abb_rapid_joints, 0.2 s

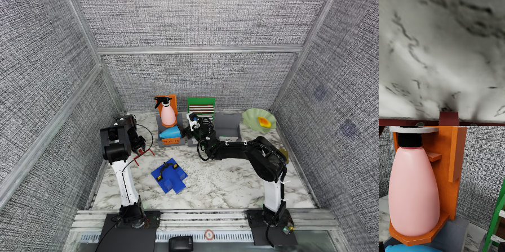R joints 44 114 67 46 8 -1, 432 82 223, 81 58 -1, 58 -81 6, 92. L joints 13 129 97 -70 7 -26, 368 369 19, -19 -15 -97, 63 -78 0, 36. Camera -156 56 856, 66 1 -75, -1 -100 -2
T_ROB_R: MoveAbsJ [43.9,114.4,66.8,46.3,7.8,-1.4], vmax, fine, tool0;
T_ROB_R: g_MoveTo 92.1;
T_ROB_L: MoveAbsJ [12.6,128.6,96.7,-70.4,6.8,-26.0], vmax, fine, tool0;
T_ROB_L: g_MoveTo 36.0;

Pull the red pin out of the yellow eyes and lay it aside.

T_ROB_R: MoveAbsJ [44.1,113.4,65.5,48.7,5.9,-2.3], vmax, fine, tool0;
T_ROB_R: g_MoveTo 93.1;
T_ROB_L: MoveAbsJ [13.1,127.8,103.2,-79.0,8.0,-25.6], vmax, fine, tool0;
T_ROB_L: g_MoveTo 36.2;
